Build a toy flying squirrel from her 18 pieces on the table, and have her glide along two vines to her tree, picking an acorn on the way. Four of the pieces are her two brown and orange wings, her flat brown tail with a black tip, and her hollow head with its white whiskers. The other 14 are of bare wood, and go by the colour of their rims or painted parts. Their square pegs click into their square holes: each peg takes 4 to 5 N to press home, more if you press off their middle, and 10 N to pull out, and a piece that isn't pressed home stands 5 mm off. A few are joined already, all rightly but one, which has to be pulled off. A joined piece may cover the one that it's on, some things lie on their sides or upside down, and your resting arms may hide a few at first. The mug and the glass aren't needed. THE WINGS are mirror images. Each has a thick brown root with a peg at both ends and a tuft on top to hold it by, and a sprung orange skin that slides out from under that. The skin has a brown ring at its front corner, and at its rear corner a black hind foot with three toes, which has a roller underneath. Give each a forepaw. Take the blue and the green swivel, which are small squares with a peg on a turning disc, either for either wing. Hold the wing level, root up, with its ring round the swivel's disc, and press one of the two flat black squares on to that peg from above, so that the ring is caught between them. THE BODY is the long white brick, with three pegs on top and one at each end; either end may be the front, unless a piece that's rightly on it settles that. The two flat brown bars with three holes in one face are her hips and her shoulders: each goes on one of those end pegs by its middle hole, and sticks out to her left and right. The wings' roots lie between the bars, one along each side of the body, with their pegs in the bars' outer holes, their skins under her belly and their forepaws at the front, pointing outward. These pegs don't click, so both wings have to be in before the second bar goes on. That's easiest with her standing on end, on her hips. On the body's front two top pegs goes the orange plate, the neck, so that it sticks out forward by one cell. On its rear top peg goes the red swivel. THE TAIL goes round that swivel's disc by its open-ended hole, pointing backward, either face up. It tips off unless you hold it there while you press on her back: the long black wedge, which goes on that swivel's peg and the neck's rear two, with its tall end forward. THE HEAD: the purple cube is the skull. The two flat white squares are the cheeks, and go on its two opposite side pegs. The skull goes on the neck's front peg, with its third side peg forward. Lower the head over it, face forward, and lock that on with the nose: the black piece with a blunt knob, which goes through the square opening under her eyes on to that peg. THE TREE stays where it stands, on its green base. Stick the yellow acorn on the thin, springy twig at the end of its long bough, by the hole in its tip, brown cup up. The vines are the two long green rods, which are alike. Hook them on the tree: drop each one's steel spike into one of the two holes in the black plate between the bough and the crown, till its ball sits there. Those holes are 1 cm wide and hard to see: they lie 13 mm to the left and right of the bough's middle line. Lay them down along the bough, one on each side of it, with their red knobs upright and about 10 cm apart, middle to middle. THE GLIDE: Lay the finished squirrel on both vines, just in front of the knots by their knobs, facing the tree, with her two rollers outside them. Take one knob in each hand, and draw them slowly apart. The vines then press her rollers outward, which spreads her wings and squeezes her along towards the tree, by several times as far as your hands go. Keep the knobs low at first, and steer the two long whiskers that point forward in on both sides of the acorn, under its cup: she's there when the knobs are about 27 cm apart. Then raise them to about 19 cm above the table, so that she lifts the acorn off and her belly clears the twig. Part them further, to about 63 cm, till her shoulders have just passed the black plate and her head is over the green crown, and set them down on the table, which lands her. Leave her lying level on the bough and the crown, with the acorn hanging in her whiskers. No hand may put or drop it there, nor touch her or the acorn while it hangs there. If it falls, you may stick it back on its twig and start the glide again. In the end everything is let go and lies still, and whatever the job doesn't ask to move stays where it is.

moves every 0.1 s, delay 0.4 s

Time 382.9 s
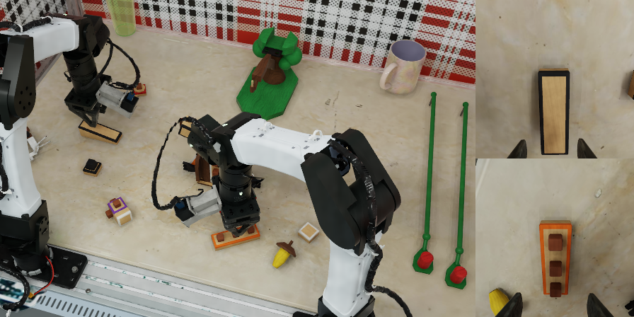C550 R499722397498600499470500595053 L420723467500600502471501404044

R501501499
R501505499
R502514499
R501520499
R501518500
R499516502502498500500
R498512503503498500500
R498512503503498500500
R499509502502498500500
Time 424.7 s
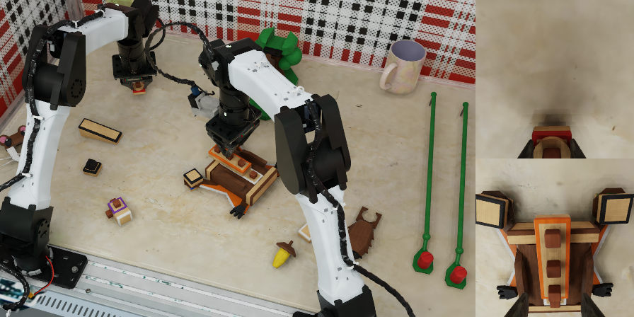C550 R501711436498600504565498576043 L438731505495597522599502517030

R558491485517532505500 L553474437496553501490
R558489486518532505500 L551480437496554501490
R559489486518532505500 L551481438497554500490
R559490484517532504500 L551479438499555498490
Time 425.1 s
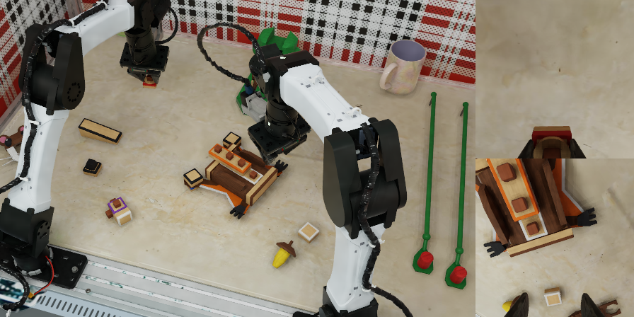C550 R522704424498599515585494553043 L451717494502598521598502481030

R559491484516531504500 L551476438500555497490
R559491483516531504500 L551475438500555496490
R560491483516530504500 L550476438500554496490
R550491486514525504500 L550475438499554495490
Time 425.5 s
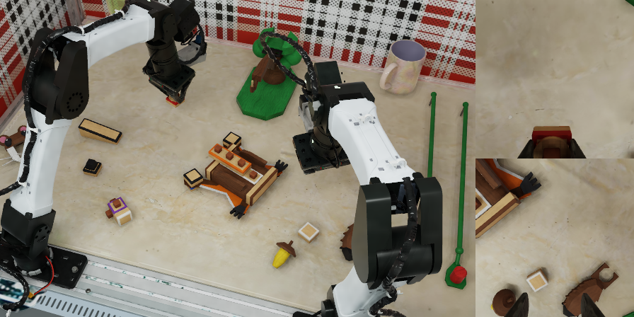C550 R542700415501595530598493521043 L468715475508599512575502434030

R539492491513519504500 L552473440500554493490
R520496501509510503500 L553476440499554493490
R508499506506504502500 L550485439498554495490
R501500509504500501500 L545494441497551496490
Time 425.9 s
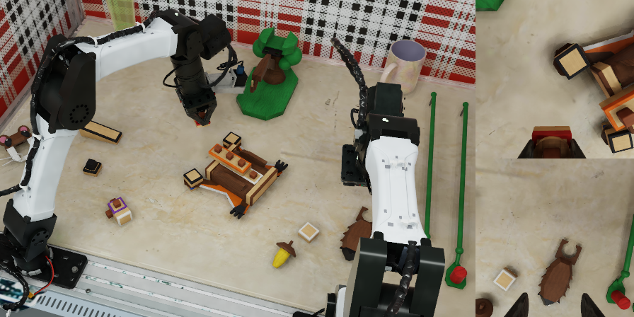C550 R563697406512590541599494484043 L484713457514599504529499404030

R500500509504499501500 L539497443497548497490
R500501509504499501500 L525504458497535497490
R500501509504500501500 L514510471497524498490
R500501509504499501500 L504512482496513499490
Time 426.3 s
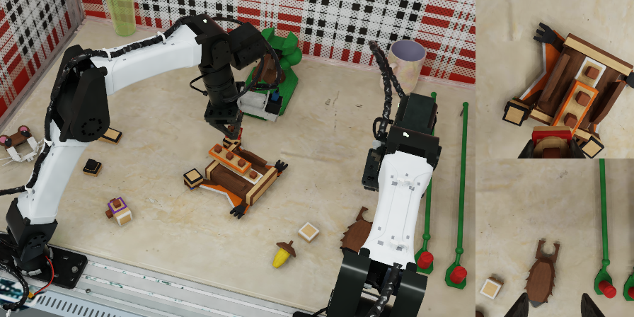C550 R571695403517588545595497470043 L502707441520598496476501403030

R500501508503500501500 L502512491497507498490
R500500508503500501500 L503507494497503498490
R500501508503499501500 L504501494498502497490
R501500508503500501500 L505495495498501497490
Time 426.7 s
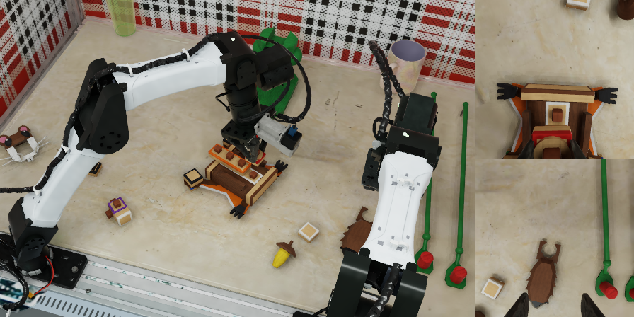C550 R571695403516588545596498471043 L511710429519598488444501417030

R501500508503500500500 L504495495498501497490
R500500508503500500500 L502494494498501498490
R501500508503500500500 L502494494498501498490
R501501508503500500500 L502494494498501498490
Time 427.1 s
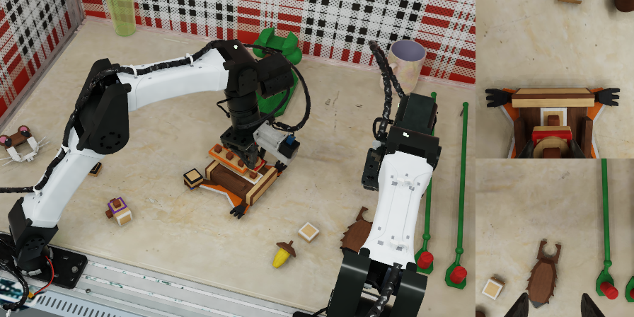C550 R571695403516588545596498471043 L510714428518598487441500419030

R501501508503500500500 L502494494498501498490
R501501508503500500500 L502494494497501498490
R502500508503500500500 L502494494497501498490
R502500508503500500500 L502494494498501498490
R501501507 L502495494498501498490
R501501506 L502494494498501498490
R501501506 L501495494498501498490
R501502505 L501495494497501498490
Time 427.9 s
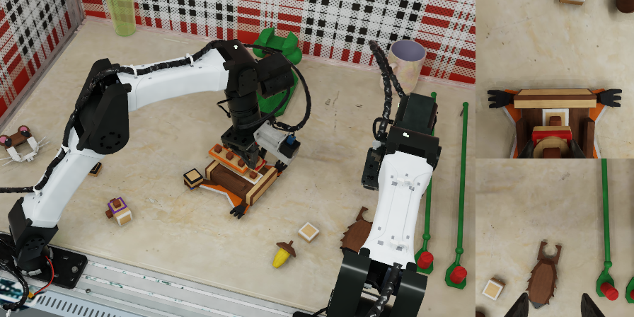C550 R571695403516587546596498471043 L511714428518597487441501419030

R500502505 L501494494497501498490
R500502505 L502493494498501498490
R500501505 L502493494
R501501505 L501493494
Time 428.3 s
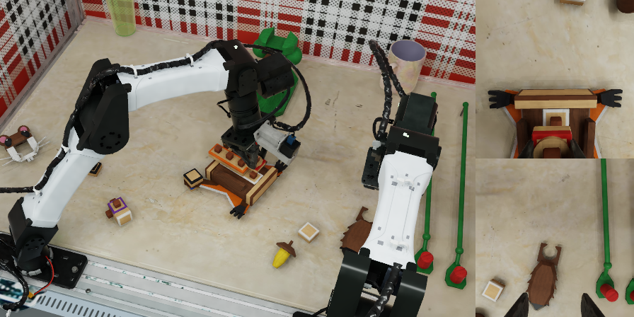C550 R571695404516587546596498471043 L511714428518597487441501420030

R501501505 L501493494
R501501505 L501493494
R500501505 L501493494
R500501505 L501493494
R500501505 L501493495
R500501504 L501494495
R500501504 L501494496
R500501504 L500494497
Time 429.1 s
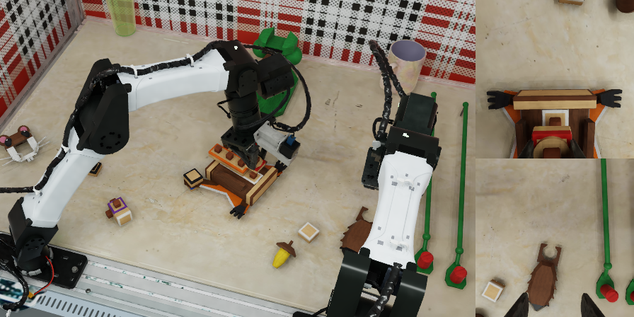C550 R571695404516587547596498471043 L511715428518597487440500420030

R500501504 L500494498
R500501504 L500495498
R500501504 L500497498
R500502503 L499500498
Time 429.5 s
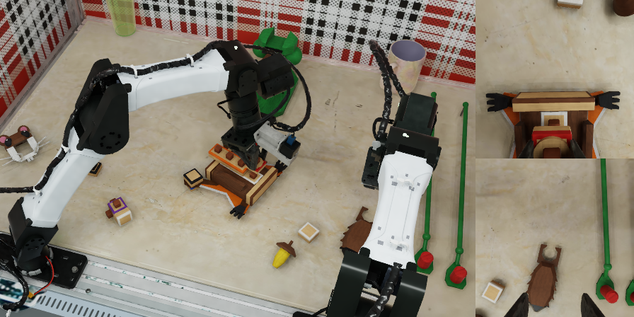C550 R571695404516587547596498471043 L511714428519597486440500420030

R500501502 L499503498
L499504499
L501501501
L502498502501500497490
L502497502501499496490
L501497503501499496490
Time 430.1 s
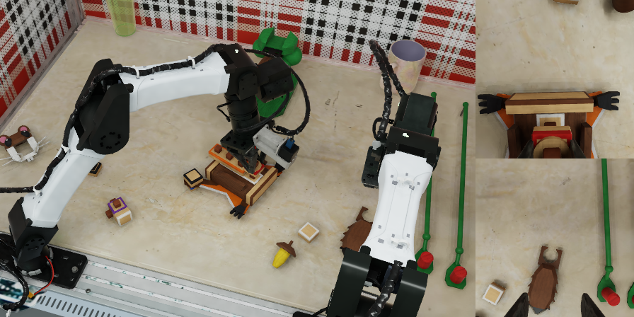C550 R571695405516587548596499471043 L510717427517597484440498420031

L500496503501499497490
L500496503
L500497503
L500497503
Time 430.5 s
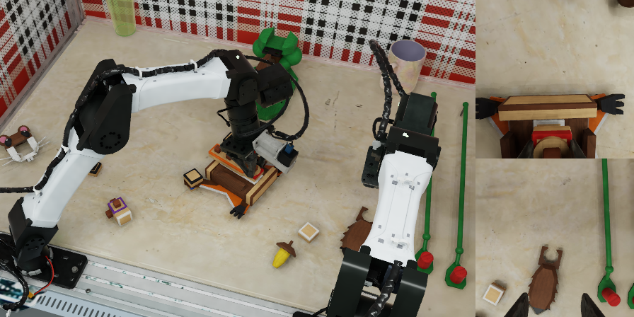C550 R571695405515587548596499471043 L510720427517597484440498420031

L499497503
L499497502
L499497502
L499497502
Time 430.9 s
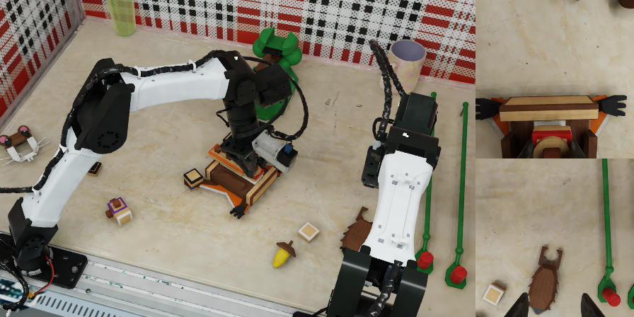C550 R571695405515587548596499471043 L510720427519597484440499420031

L499497502
L499497502
L499497502
L499497502
L499497502
L499497502
L499497501
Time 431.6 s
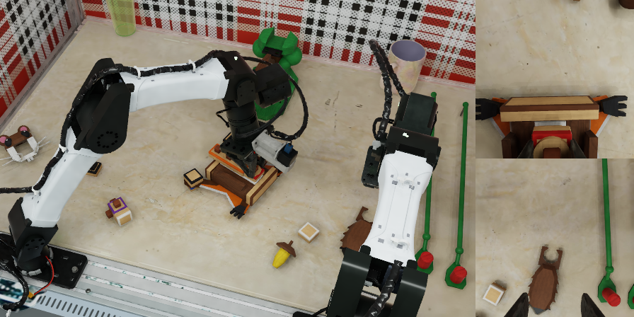C550 R571695405515587548596499471043 L510720427519597485440499420031

L499497501
L500497500
L500497500
L500497500
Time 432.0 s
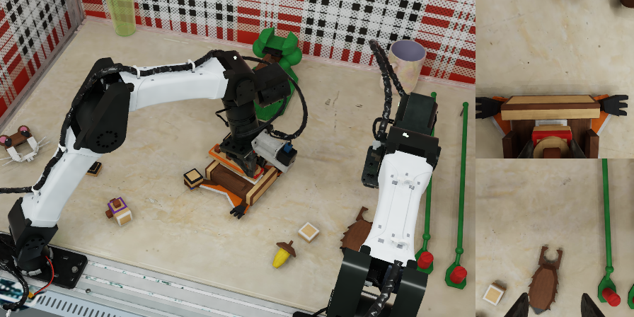C550 R571695405515587548596499471043 L510720427519597485440499420031

L500497500
L500497500
L500497500
L500497500
L500497500
L500497500
L500497500
L500497500
L500497500
L500498500
L500499500
L500501500
L499503500
L500506500
L500508500
L495519500500500504490
L490531499499500508490
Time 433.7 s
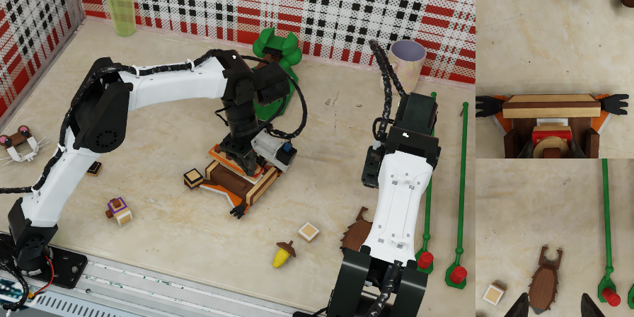C550 R571695405515587548596499471043 L510720428520597485441500420031

L484540497498500511490
L479545496497500514490
L478546496497500515490
L477544496497500516490
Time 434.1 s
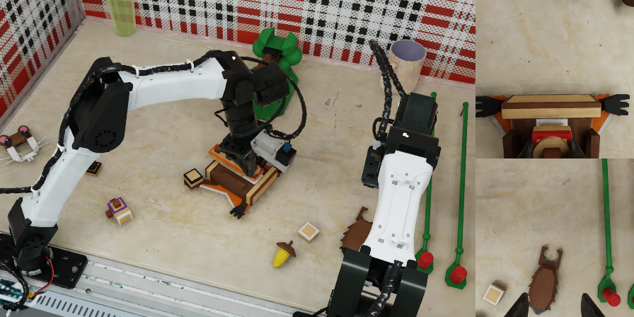C550 R571695405515587548596499471043 L510721428520597485441500420031

L477544495497500516490
L477544495496500516490
L486530497497500511490
L494516498498500505490
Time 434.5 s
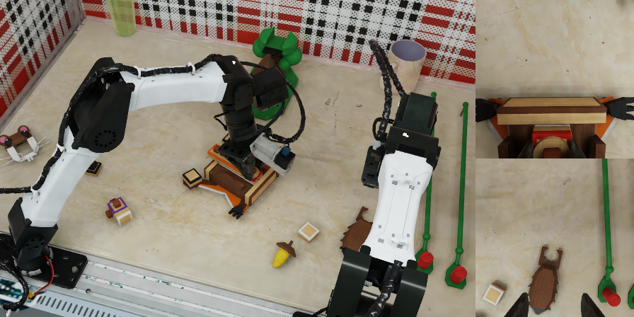C550 R571695405515587548596499471043 L510723428520597485441500420031

L499508499499500502490
L503499500500500499490
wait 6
R500500500500500500510 L501500500500501500514
R500500500500500500510 L501500500500501500514
R500500500500500500506 L501500500500500500513
L501502499
L500503499
L500502499
L499497500
L498492501
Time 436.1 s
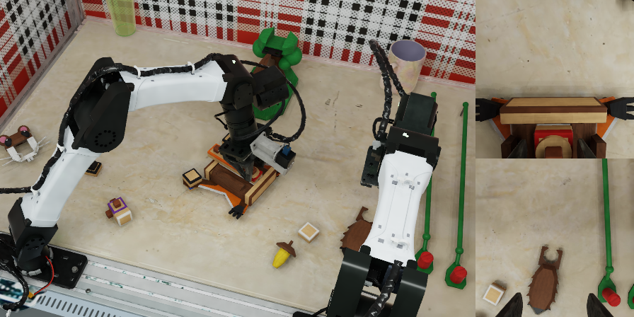C550 R571695405515587548596499471053 L510722428520597485441500420043

R486509496497486499500 L494478503
R473517492493472498500 L490466504499498501500
R458527487489456497500 L476460499498483506500
R449532483487447497500 L463458493496469510500
R445535479485441496500 L451471486495454515500
R444536477484439496500 L446487483495444517500
R448538477484443497500 L443505483495437519500
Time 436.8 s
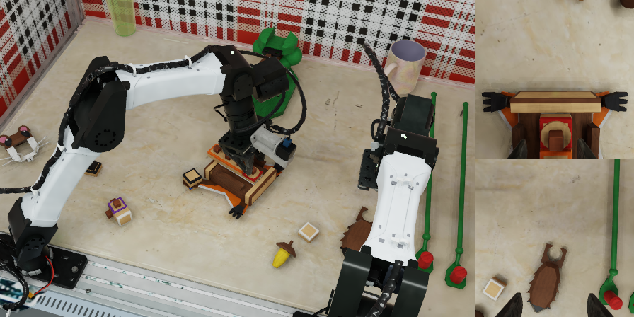C550 R568698405510588547599498483053 L509716429521597486442501418043

R454537477485449497500 L447514484497434518500
R467536482489464498500 L450515487500433516500
R478533487493476499500 L454512487503432513500
R489526492496487500500 L456510488506432510500
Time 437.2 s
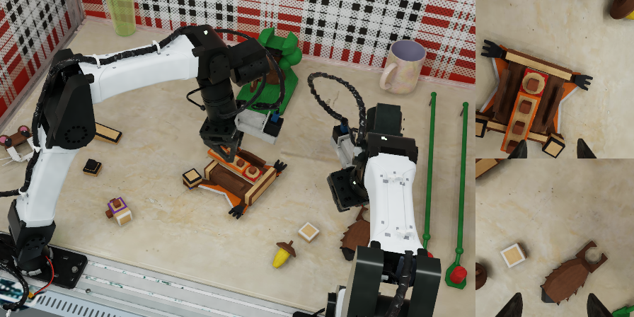C550 R552707402491593536592494538053 L497704425516598490479493402043

R493519496498493500500 L456510489508431509500
R494511497499495500500 L456511490510432508500
R495508495498496501500 L455512490511431507500
R497507493497497501500 L453513490512431506500
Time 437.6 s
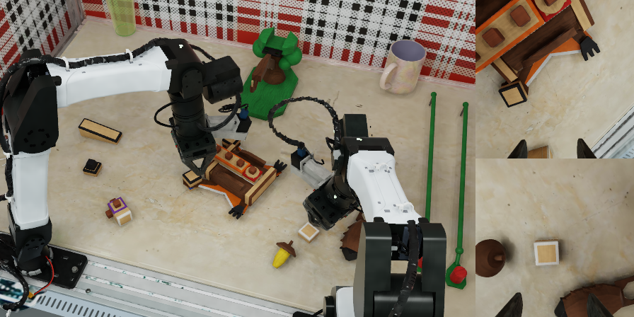C550 R542717399483596521574498568053 L480707419505600494542492409043

R497507491496497501500 L452513490513431504500
R497507489496497500500 L451512490515432503500
R498506489495497500500 L451512490516432502500
R498506489495497500500 L452513492516436501500
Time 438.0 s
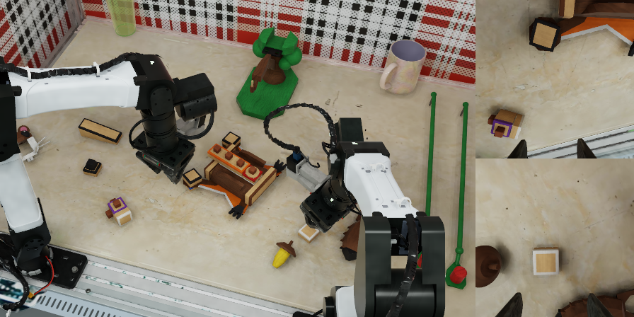C550 R541719400483596523572496570053 L466708413499600502588502452043

R498506489495497501500 L453515493516439501500
R498506489496497500500 L463522499513454502500
R498505489496498501500 L472528504510467503500
R498505489496498501500 L482528508507481504500
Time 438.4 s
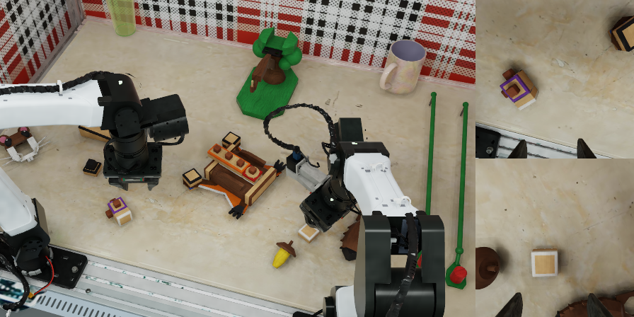C550 R541720401483596523571496570053 L452709408495599511599503513043

R498505489496498501500 L489524508505489504500
R497505489496498501500 L493515507504495503500
R497505489496498501500 L493510507504496504500
R498505489496498501500 L492509505503497505500
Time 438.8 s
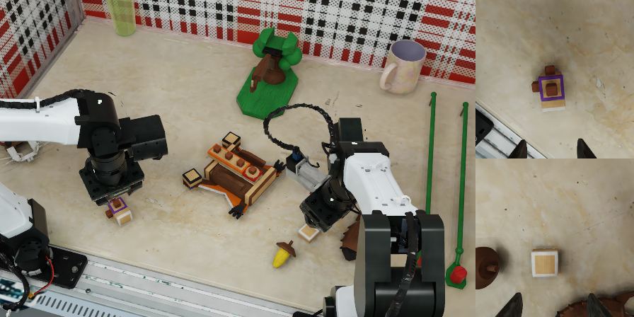C550 R541720401483596523571496570053 L442714406491598517585499553043

R498505489496498501500 L491508505503498506500
R498505489496498501500 L490508504502499506500
R497505489496498501500 L489508504502499506500
R497505489496498501500 L489508503502499507500
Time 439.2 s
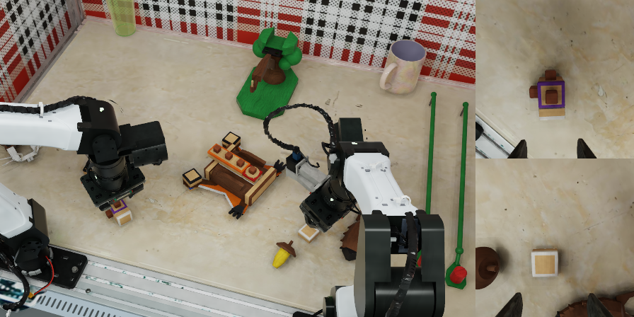C550 R541720401483596523571496570053 L443717406492598518582496557043

R498504490496498500500 L489508503502499507500
R498503491496498500500 L489508503502499507500
R498503491496498500500 L489508503502499507500
R498503491496498500500 L489508503502499507500
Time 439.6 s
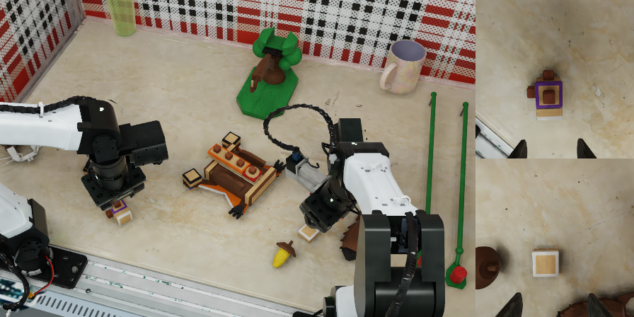C550 R541720400482596522571497570053 L443717407493598519581495558043

R498503491496498500500 L490507502501499506500
R498503491496498500500 L493505502501499504500
R498503492497498500500 L496502501
R499503493497498500500 L497501501
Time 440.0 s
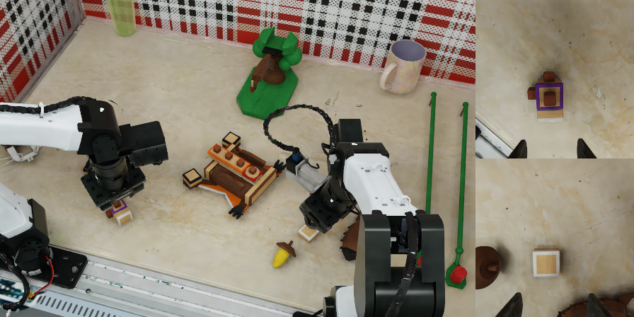C550 R541720400482596522571497570053 L442718407491598519581496558043

R499502495 L497501500
R500502496 L497501500
R500502497 L497501500
R500502498 L498501500
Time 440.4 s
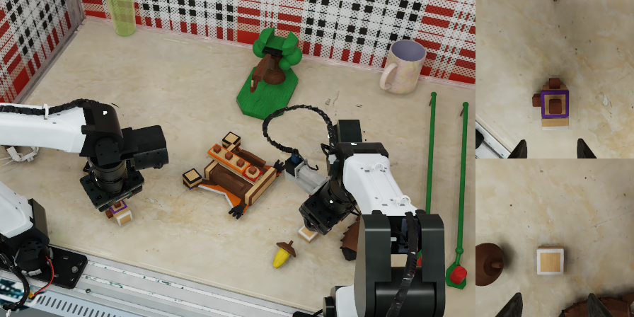C550 R540720399482596520570498571053 L441719408488597520581498559043

R500502498 L498501500
R500502498 L498501500
R500501498 L498501500
R500501498 L498501500
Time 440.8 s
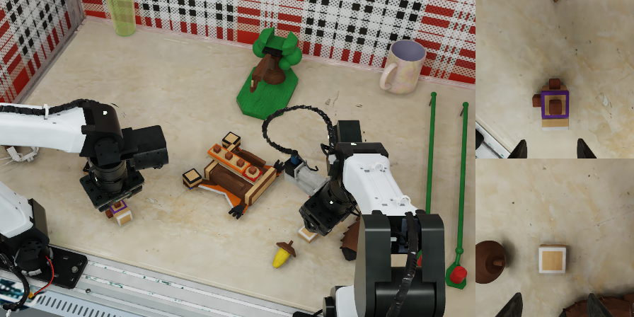C550 R540721398482596519570498572053 L441719408488597520581498559043

R500501498 L498501500
R500501498 L498500500
R499505499 L497504501500500501521
R498508500 L497507502500500501521
R496517502 L496516505500500501512
R494522506 L498520507
R495518508 L500517507
R496515510503502501500 L503515507
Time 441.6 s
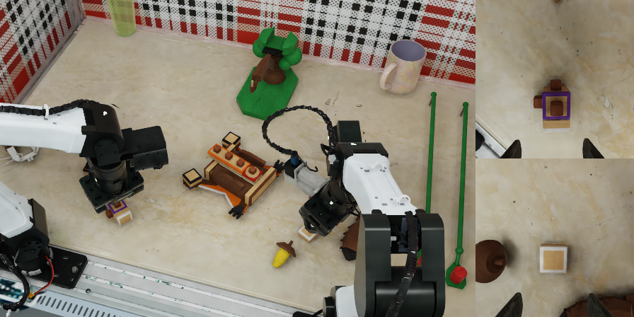C550 R540721398482597518569499572053 L440720408487597520581499559058

R497511512505502501500 L505512507501503498500
R497512510504502501500 L503513506501503499500
R497509508503502501500 L503510504500503499500
R497507508503502501500 L503508504500503499500
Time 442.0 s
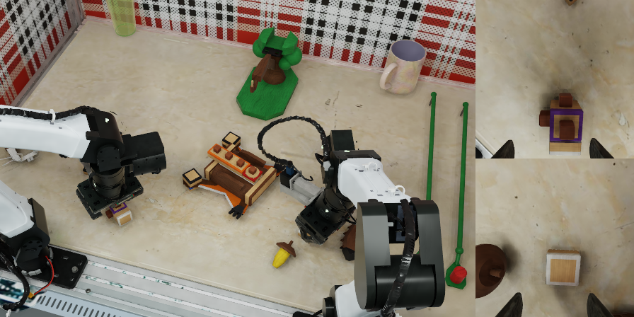C550 R539728397482597515568502573053 L437725409485597519579500561065

R497507508503502501500 L503508504
R497508507 L502509503
R497508506 L502508503
R497506506 L502507503
